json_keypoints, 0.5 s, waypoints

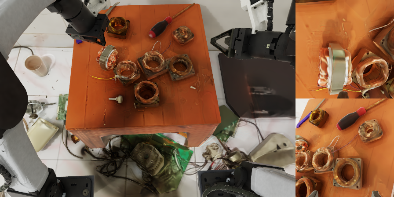R 345 -203 179, 57 54 -62, 32 -84 -44, 54. L 397 114 117, 6 -30 -95, -36 -90 26, 0. Camera 23 8 615, 37 -3 -93, -4 -100 2
{"right": {"points": [275.9, -267.7, 253.3, 332.9, -171.7, 195.6, 356.3, -234.2, 162.8]}, "left": {"points": [389.6, 150.3, 230.8, 393.1, 105.1, 119.3, 400.3, 123.0, 114.0]}}

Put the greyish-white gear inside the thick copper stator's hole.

{"right": {"points": [261.7, -216.3, 244.8, 300.9, -125.1, 169.7, 335.1, -179.0, 151.4]}, "left": {"points": [417.1, 175.7, 228.8, 433.2, 136.5, 116.1, 439.5, 155.1, 112.3]}}
